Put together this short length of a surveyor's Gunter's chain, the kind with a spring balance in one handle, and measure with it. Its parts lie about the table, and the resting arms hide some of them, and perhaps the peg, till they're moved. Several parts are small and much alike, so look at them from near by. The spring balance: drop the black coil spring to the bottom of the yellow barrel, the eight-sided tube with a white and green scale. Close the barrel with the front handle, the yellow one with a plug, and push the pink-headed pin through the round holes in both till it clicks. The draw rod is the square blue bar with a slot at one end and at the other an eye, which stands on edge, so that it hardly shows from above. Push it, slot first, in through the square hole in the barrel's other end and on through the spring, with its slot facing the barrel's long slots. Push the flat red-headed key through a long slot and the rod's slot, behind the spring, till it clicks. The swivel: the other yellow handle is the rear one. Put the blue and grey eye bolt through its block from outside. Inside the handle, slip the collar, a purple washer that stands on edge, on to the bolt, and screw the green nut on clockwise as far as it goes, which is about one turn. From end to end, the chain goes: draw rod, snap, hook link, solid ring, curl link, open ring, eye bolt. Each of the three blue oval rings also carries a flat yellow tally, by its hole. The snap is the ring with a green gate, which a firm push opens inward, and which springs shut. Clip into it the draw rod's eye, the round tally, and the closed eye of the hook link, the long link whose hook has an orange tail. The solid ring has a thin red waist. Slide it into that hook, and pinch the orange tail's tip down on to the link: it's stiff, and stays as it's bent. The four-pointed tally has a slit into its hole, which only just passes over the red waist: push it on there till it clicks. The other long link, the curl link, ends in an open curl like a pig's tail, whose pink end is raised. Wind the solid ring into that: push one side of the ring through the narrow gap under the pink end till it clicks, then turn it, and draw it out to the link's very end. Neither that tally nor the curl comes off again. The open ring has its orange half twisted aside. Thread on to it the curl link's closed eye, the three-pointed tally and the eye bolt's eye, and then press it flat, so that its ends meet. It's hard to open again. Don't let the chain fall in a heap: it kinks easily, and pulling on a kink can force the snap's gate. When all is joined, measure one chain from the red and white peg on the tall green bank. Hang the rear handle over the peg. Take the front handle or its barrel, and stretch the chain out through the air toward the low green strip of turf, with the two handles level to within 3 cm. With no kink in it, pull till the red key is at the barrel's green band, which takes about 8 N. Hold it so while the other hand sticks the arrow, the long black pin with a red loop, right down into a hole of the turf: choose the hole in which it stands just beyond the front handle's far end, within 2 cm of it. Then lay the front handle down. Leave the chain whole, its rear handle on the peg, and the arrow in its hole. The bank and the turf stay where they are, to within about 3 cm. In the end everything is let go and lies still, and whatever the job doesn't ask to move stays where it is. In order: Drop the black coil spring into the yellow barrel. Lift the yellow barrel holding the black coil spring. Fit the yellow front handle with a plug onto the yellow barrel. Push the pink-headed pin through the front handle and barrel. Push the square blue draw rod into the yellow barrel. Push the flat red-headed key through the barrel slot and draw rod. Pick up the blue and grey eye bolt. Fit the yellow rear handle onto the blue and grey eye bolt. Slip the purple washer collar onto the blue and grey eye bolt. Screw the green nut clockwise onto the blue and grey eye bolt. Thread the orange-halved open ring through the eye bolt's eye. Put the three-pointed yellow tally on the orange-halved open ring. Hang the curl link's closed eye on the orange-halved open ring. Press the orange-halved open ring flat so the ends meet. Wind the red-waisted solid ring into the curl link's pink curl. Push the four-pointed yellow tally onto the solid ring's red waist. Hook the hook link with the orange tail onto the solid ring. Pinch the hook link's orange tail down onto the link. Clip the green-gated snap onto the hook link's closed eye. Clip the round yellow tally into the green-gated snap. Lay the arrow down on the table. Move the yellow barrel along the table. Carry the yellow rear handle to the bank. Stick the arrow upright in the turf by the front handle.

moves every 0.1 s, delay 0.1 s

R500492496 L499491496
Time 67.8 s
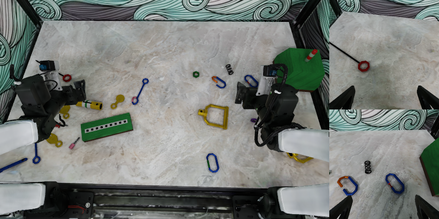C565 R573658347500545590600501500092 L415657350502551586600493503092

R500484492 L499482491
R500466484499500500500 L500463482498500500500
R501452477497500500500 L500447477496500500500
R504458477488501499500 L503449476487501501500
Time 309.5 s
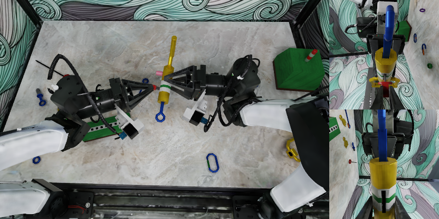C565 R498621328400495506504401488028 L490622323595501531495599510009

R504502505 L478499509502492500491
R505502506 L480499510502491500491
R506502507 L481498511502491500491
R506502507 L481498512503491500491
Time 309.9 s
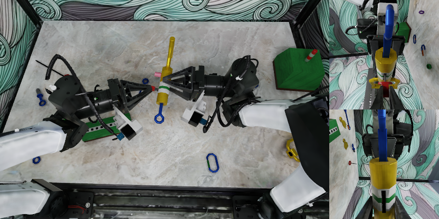C565 R498621327400495505504401488028 L489622323595501530495599510009

R506502508 L481498512503491500491
R506502508 L481499512503491500491
R506502508 L481499512502490500491
R506502508 L481498512502490500491
R506502508 L481499512502490500491
R506502508 L481498512502490500491
R506502508 L481499512503490500491
R507502508 L481498512503490500491
R507502508 L481499512503490500491
R507502508 L481498512503490500491
R507502508 L482498512503490500491
R507502508 L500500500500500500491
R506502508
R506502508
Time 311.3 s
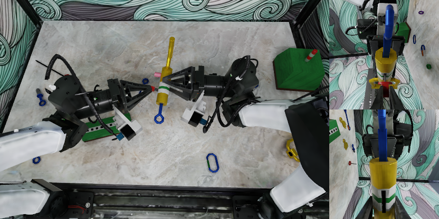C565 R498621327400495505504401488028 L489622323595502530495599509009

R506502508 L496500502
R505502508500503500490 L496500502
R505502508500503500490 L496500502
R505501508500503500490 L497500502
R505502508500503500490 L499500501500500500491
R505501508500503500490 L500500500
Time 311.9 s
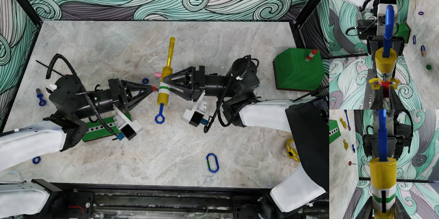C565 R498621327400495504504401488028 L490622323596502529495599509009

R505502508500504500490
R504502508500504500490
R504502508500504500490 L498500501
R503501509500504500490 L498500501
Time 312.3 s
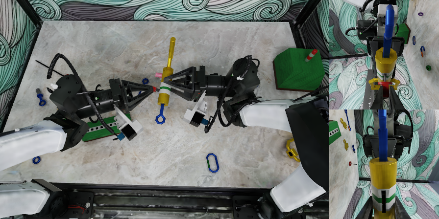C565 R498621327400495504504401488028 L490622322596502529495599509009

R503501509500504500490 L498499501
R503501509500504500490 L498499501
R503501509500504500490 L498499501
R503501509500504500490 L498499501
R503501508500504500490 L498499501
R503501508500504500490 L498499501
R503501508500503500490 L498500501
R503501508500503500490
R503501508500503500490
R503501508500503500490
R503501506 L500499498501497500491
R502501505 L500499497502495500491
R501501502500501500490 L498499498502491499491
R499501499500500500490 L496499498503489499491
R498501498 L495499499503489499491
R498501499500500500490 L494498501503489500491
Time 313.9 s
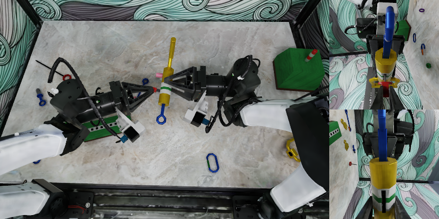C565 R499621326400495503504401488028 L490622322593502536494599510009

R500501500 L491498504503490500491
R501501501 L489498506502491500491
R501502502 L489498506502493500491
R501502502 L488498507502493500491
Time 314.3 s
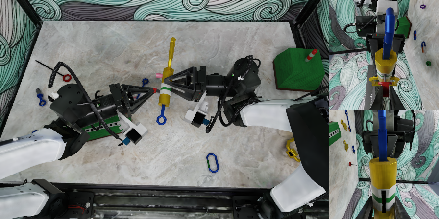C565 R499621326400495503504401487028 L490622321592501538494599510009

R502502502 L487497508502492500491
R502502502 L487497508502492500491
R502502502 L487498508503492500491
R502503502 L487498508503492500491
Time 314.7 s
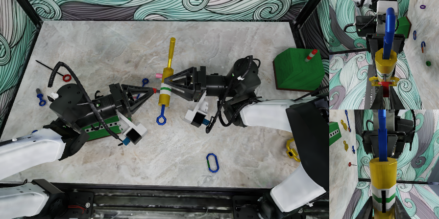C565 R499621326400495502504401487028 L490621321592502538494599510009

R502503502 L487498508503492500491
R502503503 L487498508503492499491
R502503503 L487498508502492499491
R502503503 L487498508502492500491
R502503503 L488498508502492500491
R502503503 L488498508502492500491
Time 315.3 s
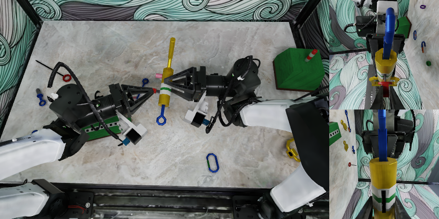C565 R499621326400495502505401487028 L490621321592502538494599510009

R502503503 L488498508502492500491
R502503503 L488498509502492500491
R502503503 L488498509502492500491
R502503503 L488498509502492500491
R502503503 L488498509502492500491
R502503503 L488498509502492500491
R502503500 L488498509502492500491
R502504498498502500490 L488498509502492500491
R502504496498503500490 L488498509502492500491
R503505495497504500490 L487497509503492499491
R504504495497504499490 L487496510503492499491
R504503495498504499490 L487495510503491499491
